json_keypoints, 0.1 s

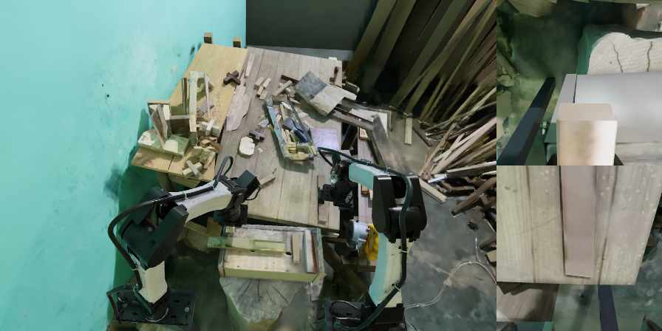R 386 -236 102, 0 8 -100, -5 -100 -8, 72. L 269 112 161, 9 1 -100, -2 -100 -1, 27. Camera -125 42 1076, 56 3 -83, 7 -100 1
{"right": {"points": [386.4, -245.8, 221.7, 388.7, -190.2, 105.7, 384.0, -282.2, 98.4]}, "left": {"points": [258.4, 110.6, 280.3, 268.1, 88.5, 160.5, 269.1, 135.4, 161.1]}}

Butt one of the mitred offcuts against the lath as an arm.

{"right": {"points": [385.0, -245.4, 219.6, 386.8, -189.7, 103.6, 382.1, -282.4, 96.4]}, "left": {"points": [257.4, 110.9, 280.3, 267.1, 96.8, 160.5, 267.7, 128.0, 161.0]}}
